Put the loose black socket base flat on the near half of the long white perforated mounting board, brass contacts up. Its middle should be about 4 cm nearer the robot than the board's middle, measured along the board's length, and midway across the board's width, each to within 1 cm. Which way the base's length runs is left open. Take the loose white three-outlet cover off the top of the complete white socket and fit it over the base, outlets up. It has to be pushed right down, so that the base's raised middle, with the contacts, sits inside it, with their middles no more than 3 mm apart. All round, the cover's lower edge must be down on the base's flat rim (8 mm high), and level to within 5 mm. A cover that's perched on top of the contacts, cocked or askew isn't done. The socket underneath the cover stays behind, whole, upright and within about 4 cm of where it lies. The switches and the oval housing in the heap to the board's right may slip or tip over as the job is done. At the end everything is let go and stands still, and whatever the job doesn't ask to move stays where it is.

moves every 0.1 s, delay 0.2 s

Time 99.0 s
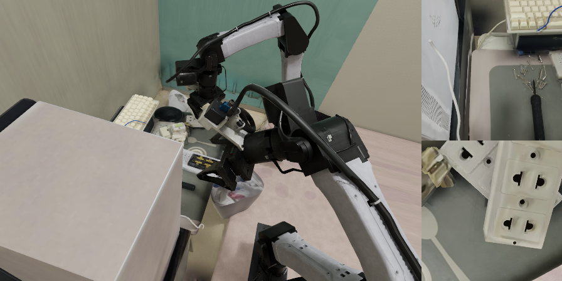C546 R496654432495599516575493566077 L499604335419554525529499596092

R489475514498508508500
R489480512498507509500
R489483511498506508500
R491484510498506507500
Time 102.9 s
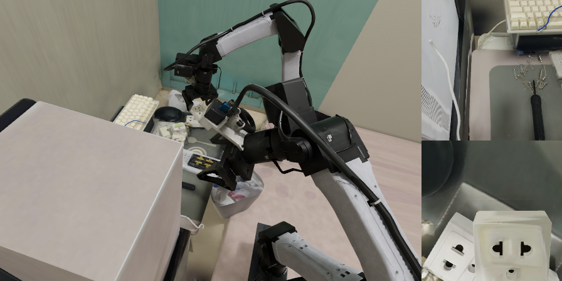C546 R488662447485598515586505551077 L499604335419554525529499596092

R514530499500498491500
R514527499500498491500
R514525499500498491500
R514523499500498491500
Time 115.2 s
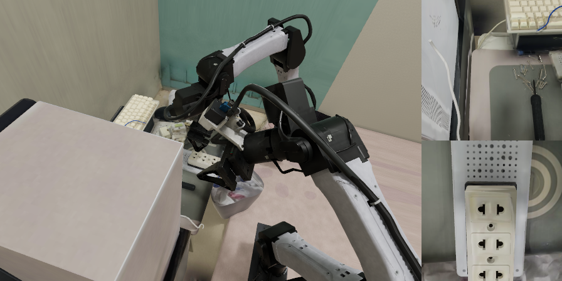C546 R494648389485598509535497594082 L499604335419554525529499596092

hold
hold
hold
hold
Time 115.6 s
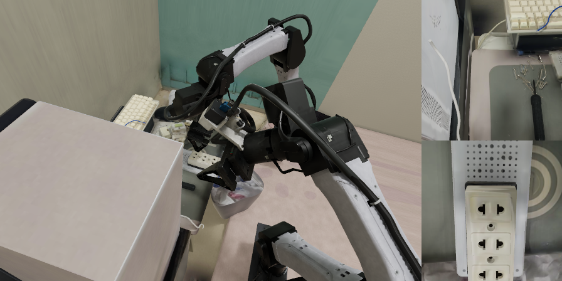C546 R494648389485598509535497594082 L499604335419554525529499596092

hold
hold
hold
hold
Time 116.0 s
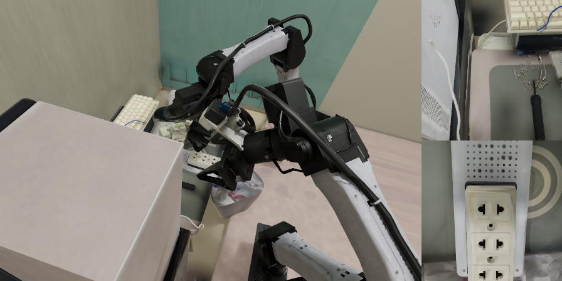C546 R494648389485598509535497594082 L499604335419554525529499596092

hold
hold
hold
hold
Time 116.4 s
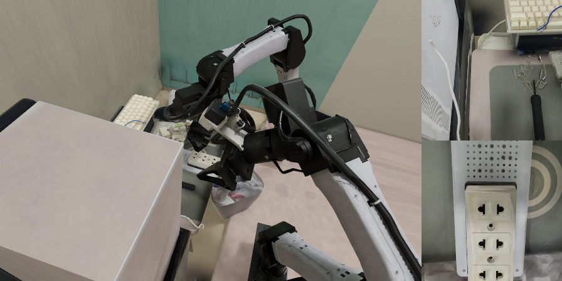C546 R494648389485598509535497594082 L499604335419554525529499596092

done
